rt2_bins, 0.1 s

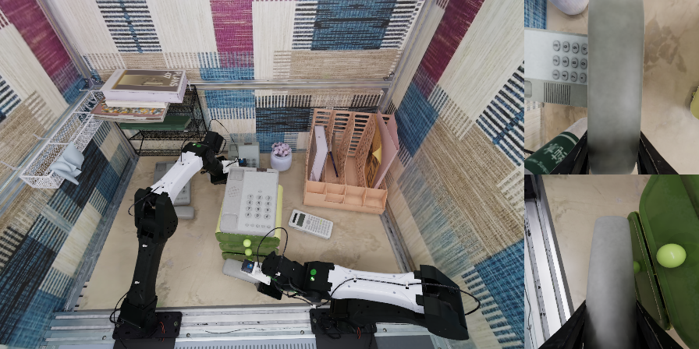R 114 -48 92, 32 56 -77, 94 -32 16, 52. L 511 83 109, 29 -29 -91, -95 -15 -26, 48. Camera -133 -53 896, 64 -1 -77, -2 -100 -1

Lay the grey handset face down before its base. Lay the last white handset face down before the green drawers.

0 129 127 123 127 127 131 226 129 128 123 128 128 127 132
